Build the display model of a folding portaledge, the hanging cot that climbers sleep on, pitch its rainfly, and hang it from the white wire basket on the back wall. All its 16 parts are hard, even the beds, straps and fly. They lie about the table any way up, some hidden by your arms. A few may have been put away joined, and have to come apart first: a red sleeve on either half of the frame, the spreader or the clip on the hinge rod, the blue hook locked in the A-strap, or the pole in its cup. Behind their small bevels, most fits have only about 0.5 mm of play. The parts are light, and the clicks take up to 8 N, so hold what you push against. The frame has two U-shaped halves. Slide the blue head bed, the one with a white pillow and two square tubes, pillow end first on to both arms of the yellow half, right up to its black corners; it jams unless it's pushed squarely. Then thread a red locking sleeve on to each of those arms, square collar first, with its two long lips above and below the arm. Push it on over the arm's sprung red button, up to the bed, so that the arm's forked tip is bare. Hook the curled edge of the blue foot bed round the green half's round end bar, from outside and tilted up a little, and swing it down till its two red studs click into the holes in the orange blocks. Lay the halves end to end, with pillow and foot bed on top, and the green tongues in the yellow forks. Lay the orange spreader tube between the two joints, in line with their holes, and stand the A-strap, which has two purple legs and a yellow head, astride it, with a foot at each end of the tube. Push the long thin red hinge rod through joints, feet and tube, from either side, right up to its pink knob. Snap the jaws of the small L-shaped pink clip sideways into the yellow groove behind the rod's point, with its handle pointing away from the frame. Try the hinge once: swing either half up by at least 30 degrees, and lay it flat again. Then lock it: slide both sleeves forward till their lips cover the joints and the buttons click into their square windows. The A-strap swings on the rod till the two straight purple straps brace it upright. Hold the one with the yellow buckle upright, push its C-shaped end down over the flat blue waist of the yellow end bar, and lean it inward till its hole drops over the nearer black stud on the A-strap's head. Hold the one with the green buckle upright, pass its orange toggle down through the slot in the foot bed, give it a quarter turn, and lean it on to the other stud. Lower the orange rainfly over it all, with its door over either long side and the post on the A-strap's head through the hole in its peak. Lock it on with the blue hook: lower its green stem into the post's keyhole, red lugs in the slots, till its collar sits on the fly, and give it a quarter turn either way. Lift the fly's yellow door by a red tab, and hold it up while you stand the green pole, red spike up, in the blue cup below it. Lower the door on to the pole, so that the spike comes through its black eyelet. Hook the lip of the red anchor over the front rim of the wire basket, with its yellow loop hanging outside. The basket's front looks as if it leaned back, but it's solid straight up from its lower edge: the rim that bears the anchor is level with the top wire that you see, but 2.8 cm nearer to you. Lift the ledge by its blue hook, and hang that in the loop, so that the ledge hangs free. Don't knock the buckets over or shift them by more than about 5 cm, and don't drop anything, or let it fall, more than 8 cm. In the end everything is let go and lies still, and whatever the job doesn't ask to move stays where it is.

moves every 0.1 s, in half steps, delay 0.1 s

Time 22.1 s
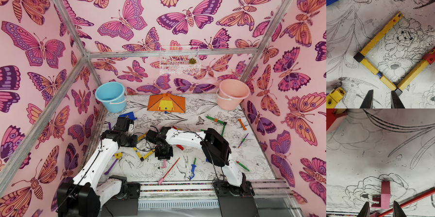C551 R497706321494598481600506500026 L453687341512593535599490494020

R529406503506480511500 L490544490485448507500
R529424505509468519500 L494548487483444507500
R528444509510462523500 L491550485481442507500
R530468511512458522500 L489548484483440507500
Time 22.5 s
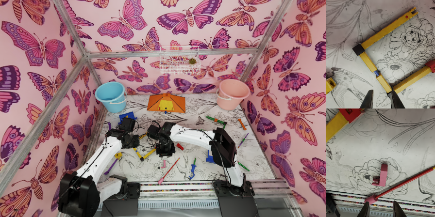C551 R499695321491598482599511511026 L454692340505595530598490515020

R523482514513454526500 L489548484483440507500
R515482516515452530500 L489546482483440507500
R509478517516452534500 L488546480481440507500
R505474519519452535500 L488546480481440509500
